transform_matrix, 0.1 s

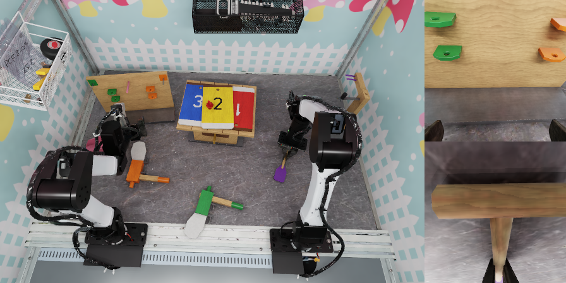R 306 -288 14, -33 11 -94, -33 -94 1, 8. L 397 313 104, 93 4 -36, 8 -99 8, 96. Camera -139 -19 922, 48 2 -87, 4 -100 0
right matrix: 0.883 -0.331 -0.332 0.306 -0.313 -0.943 0.110 -0.288 -0.350 0.007 -0.937 0.014; gripper: 0.008
left matrix: 0.350 0.076 0.934 0.397 0.100 -0.994 0.043 0.313 0.931 0.078 -0.355 0.104; gripper: 0.096

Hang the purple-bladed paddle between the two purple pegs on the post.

right matrix: 0.888 -0.324 -0.325 0.309 -0.306 -0.946 0.107 -0.286 -0.342 0.004 -0.940 0.016; gripper: 0.000
left matrix: 0.349 0.076 0.934 0.397 0.100 -0.994 0.043 0.313 0.932 0.079 -0.355 0.105
